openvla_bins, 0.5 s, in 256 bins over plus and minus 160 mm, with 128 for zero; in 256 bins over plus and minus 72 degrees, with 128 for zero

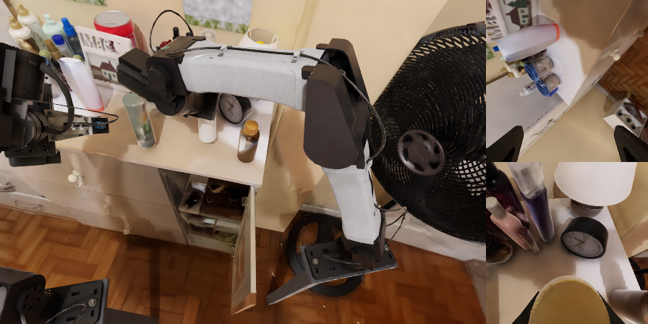R -88 -149 589, 18 -23 96, 96 27 -12, 46. L -389 -73 462, -49 -17 85, -1 98 18, 91. Camera 557, 9 -57 -82

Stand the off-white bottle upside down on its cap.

146 125 112 86 93 150 1 221 141 134 157 177 128 254
